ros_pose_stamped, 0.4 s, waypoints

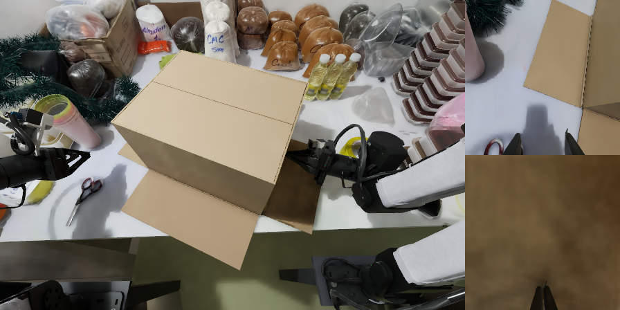R 290 -189 114, 41 91 -9, -45 11 -88, 0. L 323 342 131, 66 -33 -68, -22 -94 24, 34. Camera 45 -21 542, 51 -4 -86, -8 -100 -1
right_pose: {position: {x: 0.2898, y: -0.1892, z: 0.1143}, orientation: {x: -0.665, y: 0.321, z: 0.020, w: 0.674}}
right_gripper: {position: 0.0000}
left_pose: {position: {x: 0.3234, y: 0.3420, z: 0.1311}, orientation: {x: 0.914, y: -0.058, z: 0.370, w: 0.157}}
left_gripper: {position: 0.0340}

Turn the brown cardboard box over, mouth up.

right_pose: {position: {x: 0.2932, y: -0.1898, z: 0.1164}, orientation: {x: -0.665, y: 0.318, z: 0.013, w: 0.675}}
left_pose: {position: {x: 0.3497, y: 0.2943, z: 0.1545}, orientation: {x: 0.871, y: 0.064, z: 0.366, w: 0.322}}
left_gripper: {position: 0.0077}
